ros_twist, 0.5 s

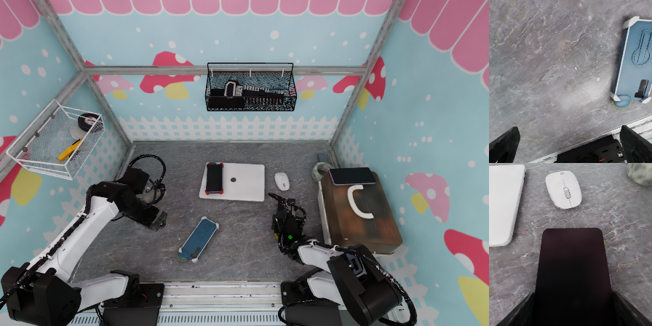R 279 -255 43, 78 -11 -62, -13 -99 1, 75. L 219 256 157, 14 -7 -99, -42 -91 1, 100. Camera -115 -71 896, 63 -1 -78, -1 -100 1

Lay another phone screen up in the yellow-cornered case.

right_twist: {linear: {x: 0.002, y: -0.001, z: 0.000}, angular: {x: 0.00, y: 0.00, z: 0.00}}
right_gripper: {position: 0.064}
left_twist: {linear: {x: 0.000, y: 0.000, z: 0.000}, angular: {x: 0.00, y: 0.00, z: 0.00}}
left_gripper: {position: 0.100}
